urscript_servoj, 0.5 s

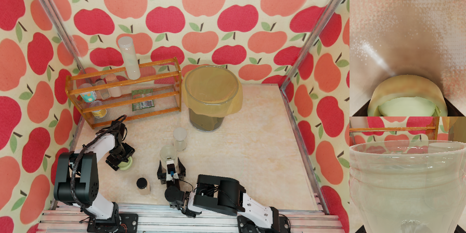R joints 78 134 50 76 66 7, 246 81 56, 98 19 -3, 19 -98 0, 77. L joints -1 94 51 -47 0 -54, 263 303 15, 0 0 -100, 80 -60 0, 78. Camera -97 33 919, 57 3 -82, 2 -100 -2
servoj([1.3564, 2.3325, 0.8649, 1.3318, 1.1550, 0.1239]) # right
rq_move(50) # right
servoj([-0.0106, 1.6454, 0.8951, -0.8285, -0.0049, -0.9412]) # left
rq_move(48) # left

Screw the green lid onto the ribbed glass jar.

rq_move(94) # right
servoj([-0.0910, 1.5605, 1.0774, -1.0896, 0.0198, -1.0372]) # left
rq_move(94) # left
